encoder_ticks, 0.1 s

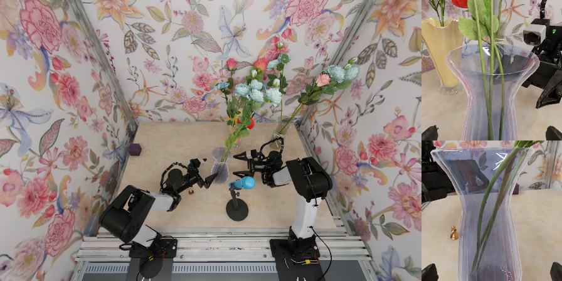R joints 11 115 41 73 -73 0, 341 -69 131, 10 100 -1, 100 -10 -2, 93. L joints -27 88 21 65 28 0, 303 59 169, 58 -82 -2, -82 -58 1, 93. Camera -131 55 881, 64 0 -77, 0 -100 0
2172,3356,2510,2882,1214,2052,93,1738,3049,2283,2789,2362,2043,93

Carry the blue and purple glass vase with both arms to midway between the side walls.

done
